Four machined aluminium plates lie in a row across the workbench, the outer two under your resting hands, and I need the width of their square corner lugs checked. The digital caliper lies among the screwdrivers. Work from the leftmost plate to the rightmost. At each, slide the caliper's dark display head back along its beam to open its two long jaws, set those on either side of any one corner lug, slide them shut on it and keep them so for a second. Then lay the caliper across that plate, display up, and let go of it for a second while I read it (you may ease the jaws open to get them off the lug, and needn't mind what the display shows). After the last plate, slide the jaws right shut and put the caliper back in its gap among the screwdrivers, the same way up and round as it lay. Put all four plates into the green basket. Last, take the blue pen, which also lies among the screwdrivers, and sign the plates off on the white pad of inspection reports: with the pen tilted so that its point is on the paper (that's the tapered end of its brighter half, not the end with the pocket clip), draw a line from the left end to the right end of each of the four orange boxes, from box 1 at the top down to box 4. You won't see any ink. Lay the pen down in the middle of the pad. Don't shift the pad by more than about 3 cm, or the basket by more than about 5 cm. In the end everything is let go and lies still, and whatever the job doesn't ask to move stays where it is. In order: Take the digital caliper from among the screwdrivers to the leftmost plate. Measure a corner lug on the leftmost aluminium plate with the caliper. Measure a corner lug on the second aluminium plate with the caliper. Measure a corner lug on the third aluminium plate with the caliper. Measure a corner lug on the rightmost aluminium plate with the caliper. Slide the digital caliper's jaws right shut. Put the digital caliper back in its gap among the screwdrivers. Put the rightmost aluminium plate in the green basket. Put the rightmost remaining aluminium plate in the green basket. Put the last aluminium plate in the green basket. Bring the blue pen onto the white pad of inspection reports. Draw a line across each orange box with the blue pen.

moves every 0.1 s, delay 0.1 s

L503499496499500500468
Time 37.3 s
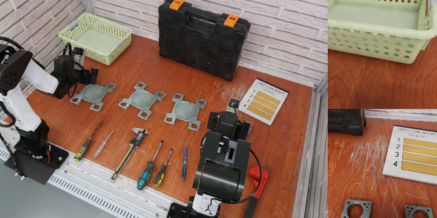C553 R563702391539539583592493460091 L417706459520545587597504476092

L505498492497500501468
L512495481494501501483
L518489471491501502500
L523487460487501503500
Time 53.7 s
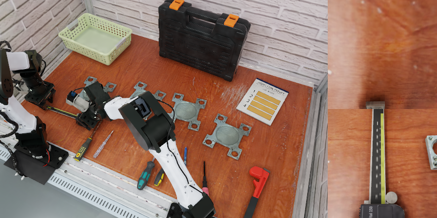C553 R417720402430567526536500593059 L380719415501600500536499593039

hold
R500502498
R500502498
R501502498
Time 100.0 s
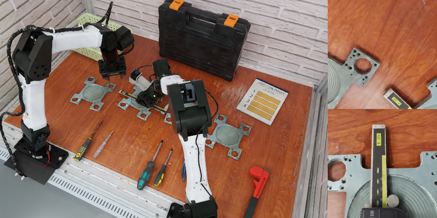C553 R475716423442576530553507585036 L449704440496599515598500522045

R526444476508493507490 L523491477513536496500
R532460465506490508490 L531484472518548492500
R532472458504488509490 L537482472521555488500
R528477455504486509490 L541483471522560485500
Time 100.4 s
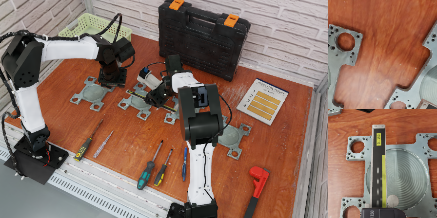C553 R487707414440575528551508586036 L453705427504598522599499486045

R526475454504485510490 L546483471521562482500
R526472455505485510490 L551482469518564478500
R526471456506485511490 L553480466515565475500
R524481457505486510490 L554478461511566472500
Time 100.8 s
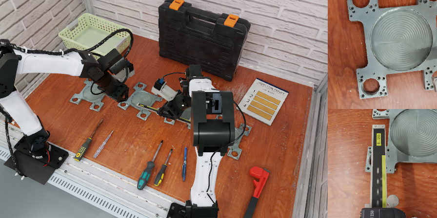C553 R500707399436574518543515589036 L460704415531592524574493433045

R521490457504487510490 L555477457509567471500
R511503468505489509490 L555477452505567470500
R504512478506491508490 L553478448502567469500
R497510492507493507490 L548494452499557474500
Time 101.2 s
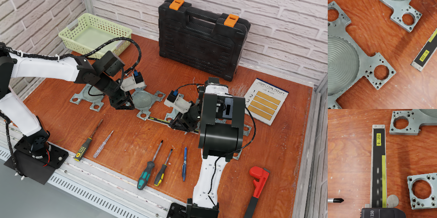C553 R509710387432572511535519592036 L472701403557582500521486403045

R494508501508495507490 L546504458498546477500
R493501507508497507490 L541511471499531481500
R493495507507498507490 L537514482500519483500
R494491508507499507490 L530509492502511485500
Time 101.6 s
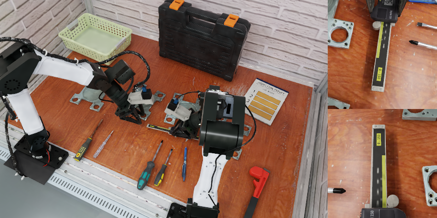C553 R509715384431572508530518594036 L481709391561574472480480404045

R494490507506499507490 L523506497502507487500
R494490506505500507490 L516500498501505489500
R494490506504500507490 L513497498500504491500
R495491505504500506490 L511495497500504492500
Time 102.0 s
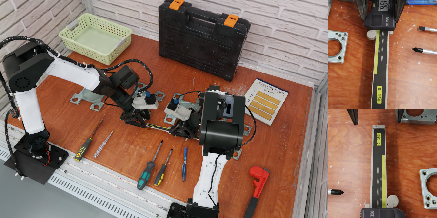C553 R509715385430571509529517594036 L485712391564571471475483405045

R496493503503500504490 L509496497499504493500
R497495502502500503490 L508497496499504494500
R499497501 L507497496499504495500
R499498500 L506498496499503496500
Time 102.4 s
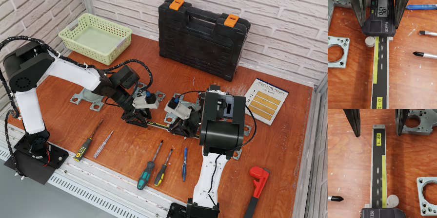C553 R508713386427567511529515595036 L486712391565569470474484405045

L504498497500503497500
L503498498
hold
hold
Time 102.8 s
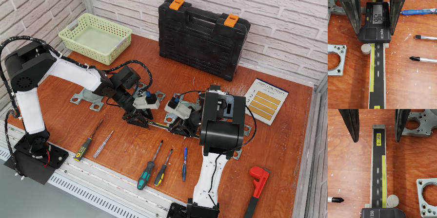C553 R508713386426567511529515595036 L487711390567567468471484406045

hold
hold
L500500501500499500460
L500500501500499500460
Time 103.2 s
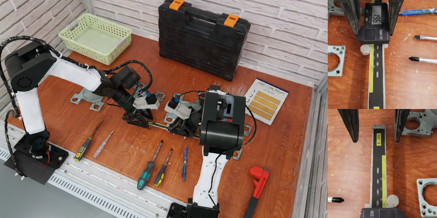C553 R508713386426567511529516595036 L487711390567567468470484406035

L500500501500499500476
L500500500499500500485
L500500500499500500485
L500500500499500500485
L500500499
L499500500
L499500500
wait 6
R499505501 L500505499
R497510502 L500511500
R496515503 L500515501
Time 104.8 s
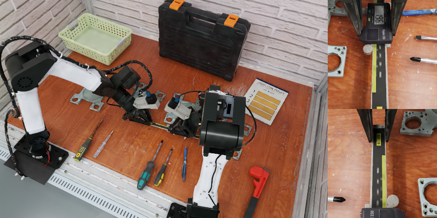C553 R508713385426567511529516594037 L488712390567567468470484406016

R495517505 L500518502
R497515506 L497514504
R499513507 L495511507
R502509508502499502490 L494507509501498502490
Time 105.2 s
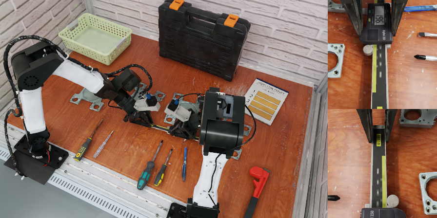C553 R508716385428568512531516594037 L488715390568565466469484406016

R504507508 L493505509501498502490
R505505510 L493503510
R506503510 L493502511
R505503508 L494502509
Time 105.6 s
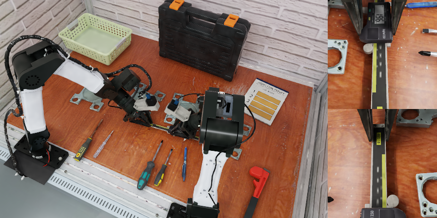C553 R508717386428568512530515594037 L487716392568566467469485406016

R505503505 L495502506
R504503504 L496501504
R504503504 L496501504
R503503504 L496502504
R503503504 L496501504
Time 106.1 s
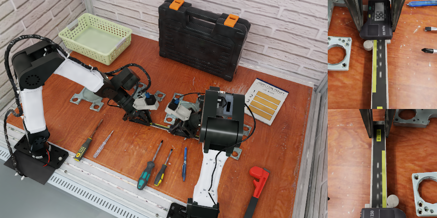C553 R509718387428568512530515594037 L487716393568566467469485406016

R502502504 L497501503
R502501503 L498501502
R501500502
R500500502
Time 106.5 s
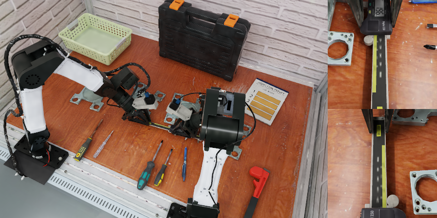C553 R509718388427567511529516594037 L486716393567566468470485406016

R500500502
R500500502
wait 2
R501501500500499500490 L498501500
R503501499 L497501500499500500490
R504501498 L495501501
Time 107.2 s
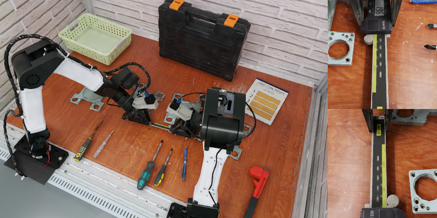C553 R510718388426567512529516594037 L486716394567567468470485406016

R505501498 L493501501
R504501498 L493501499
R502501497 L494501498
R500501496 L495501496
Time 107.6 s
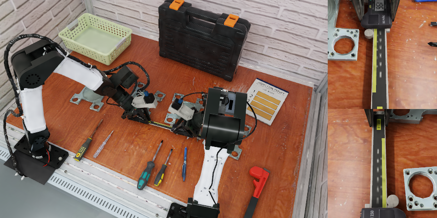C553 R511718389426567512529515595037 L485716395568567469470486406016

R500501496 L495501496
R500501496 L495501496
R500501496 L495501496
R500501496 L495501496
R500501496 L495501496
R500501496 L496500497
R500501497 L496500497
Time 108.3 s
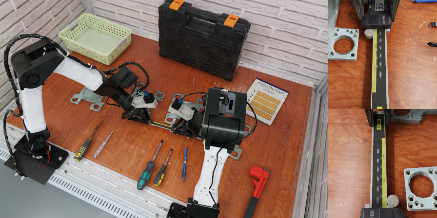C553 R511718389426566512529515595037 L485716395568566468471485406016

R500501497 L497500498
R501501497 L497500498
R501501498 L497500498
R501501498 L497500498
R501501498 L497500499
R501501498 L498500499
R501501498 L498501499
R501501498 L498501499
R501501498 L498500499
R501501499 L498501499
R501501499 L498501499
R501501499 L498501499
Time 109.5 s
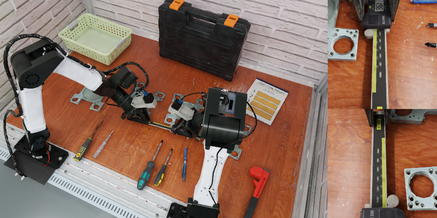C553 R511718388426566511528516595037 L485716394568566468471484406016

R501501498 L498501499
R501501499 L498501499
R501501499 L498501499
R501501499 L498501499
R501501499 L498501499
R501501499 L498501499
R497501500 L503501498
R493500502500500500490 L507501497500500500490
R491500503 L510501496
R489500504 L512501496
R491500504 L511501497
R492500504 L511501498
R492494504 L511495498502500499490
R491488504502501499490 L511489498503500498490
R493478507505501497490 L512479501506500497490
R494467509507501496490 L514469504508500495490
R502469523509501495490 L521471517510499494490
R510475536510501494490 L528479530510499494490
R516486547510501494490 L534489541510499494490
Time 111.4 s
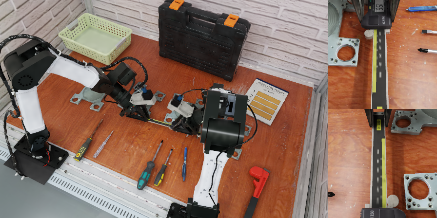C553 R511712389427567513529513595037 L485710396569565469471487405016

R517496549508500495490 L536499544509500495490
R516503546506500496490 L534505542508500496490
R515504544506500497490 L533505540506499497490
R511501536505500497490 L529503531505500497490
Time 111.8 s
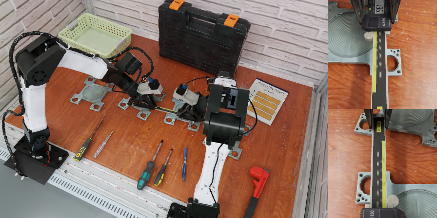C553 R517711403429568518529504596036 L492710409572565474471495405016

R508500528504500497490 L525501524505500497490
R502498518503500497490 L520500514503500497490
R499498512502500497490 L516499507503500497490
R498498509502500497490 L515499504502500497490
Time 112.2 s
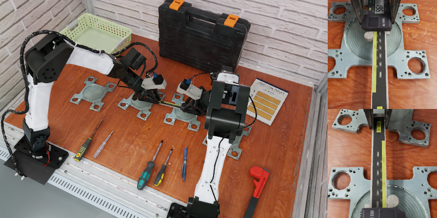C553 R520712410430568520529502596037 L495711416572565476471497404016

R497498508502500498490 L515499504502500498490
R497498508502500498490 L515499504502500498490
R497498508502500498490 L515499503502500498490
R498498508 L513499503502500498490
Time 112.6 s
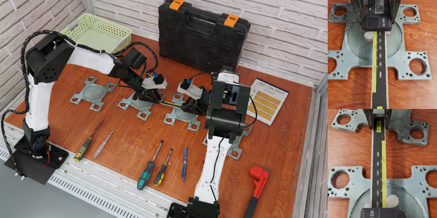C553 R521712410430568520529501596037 L496711416572565476470498405016

R497499506 L510500502
R496500504 L508500501
R495500502 L505500500
R496500502 L503499500
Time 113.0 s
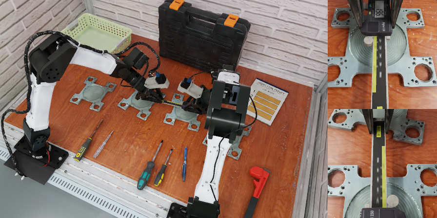C553 R521712411431569521529500596037 L498711417573564476470499405016

R497499502 L502499501
hold
hold
hold
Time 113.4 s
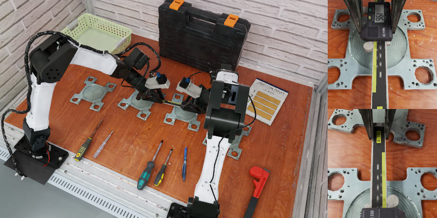C553 R520712412431569521529500596037 L499711417573564477470499405016

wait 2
R501505499 L500504501
R502509499 L500508501
R502514499 L499513501
R502518498 L499517500
R502518497 L497518499500500499490
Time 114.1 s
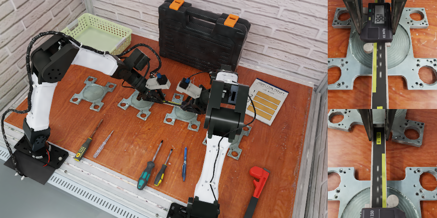C553 R520713413431569521529499596037 L499713417573564477471500404016

R501518495499501500490 L496518498
R501514494 L496514497
R501510494 L496509497
R501506495 L496506498
